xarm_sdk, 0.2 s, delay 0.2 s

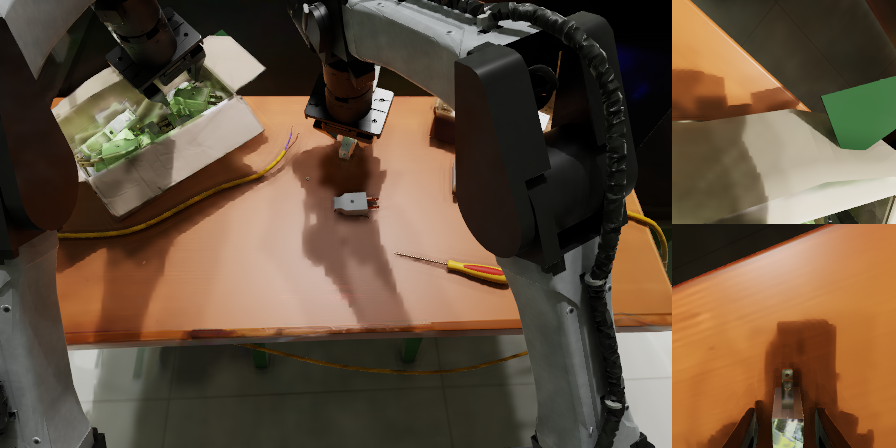R 452 -41 23, 18 -5 -98, -36 -93 -1, 39. L 503 194 73, 21 -3 -98, 67 -72 16, 50. Camera 28 3 564, 46 -3 -89, -4 -100 1
right.set_servo_cartesian([451.6, -41.5, 22.5, -179.2, -10.6, -21.0])
right.set_gripper_position(354)
left.set_servo_cartesian([503.1, 194.2, 73.4, 170.5, -7.8, 44.1])
left.set_gripper_position(455)

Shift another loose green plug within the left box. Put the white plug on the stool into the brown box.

right.set_servo_cartesian([451.5, -42.3, 20.5, -179.3, -10.6, -21.2])
left.set_servo_cartesian([503.0, 194.9, 66.9, 171.3, -7.7, 44.0])
left.set_gripper_position(463)
